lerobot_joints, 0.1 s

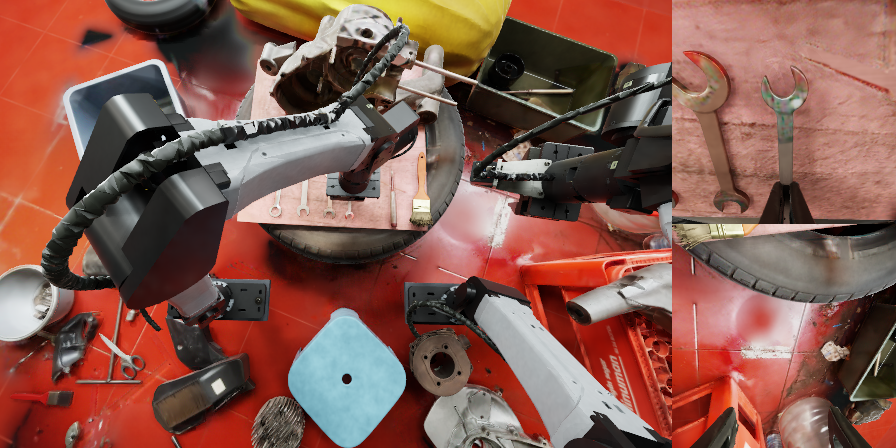R joints -16 62 55 -66 0 -97, 208 -308 371, 28 -8 -96, 95 -13 28, 59. L joints -50 114 79 -57 0 -49, 228 -25 250, -2 2 -100, -3 -100 -2, 6. Camera 55 0 777, 20 1 -98, 2 -100 -1
{"right_j1.pos": -15.5, "right_j2.pos": 62.1, "right_j3.pos": 54.6, "right_j4.pos": -66.0, "right_j5.pos": 0.0, "right_j6.pos": -97.3, "right_grip.pos": 63, "left_j1.pos": -50.2, "left_j2.pos": 114.2, "left_j3.pos": 79.5, "left_j4.pos": -56.7, "left_j5.pos": 0.0, "left_j6.pos": -48.9, "left_grip.pos": 7}

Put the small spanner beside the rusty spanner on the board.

{"right_j1.pos": -15.5, "right_j2.pos": 62.1, "right_j3.pos": 54.6, "right_j4.pos": -66.0, "right_j5.pos": 0.0, "right_j6.pos": -97.3, "right_grip.pos": 64, "left_j1.pos": -50.3, "left_j2.pos": 114.9, "left_j3.pos": 77.2, "left_j4.pos": -53.0, "left_j5.pos": -0.1, "left_j6.pos": -49.0, "left_grip.pos": 0}
